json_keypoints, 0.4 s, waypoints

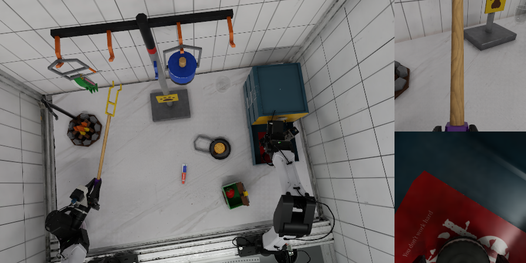R 392 -423 30, 13 -27 -95, -89 -46 0, 58. L 336 305 135, 83 -49 -27, -50 -86 2, 20. Camera 283 -74 1164, 19 -3 -98, -14 -99 0
{"right": {"points": [376.4, -391.4, 144.2, 427.0, -405.3, 29.5, 357.7, -441.2, 29.8]}, "left": {"points": [236.7, 363.4, 167.1, 326.3, 287.5, 135.3, 346.3, 321.9, 134.5]}}

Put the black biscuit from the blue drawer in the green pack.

{"right": {"points": [374.7, -393.1, 141.5, 425.0, -405.8, 26.3, 355.1, -442.1, 26.7]}, "left": {"points": [237.2, 363.8, 168.0, 328.9, 292.2, 135.3, 343.7, 317.3, 134.7]}}
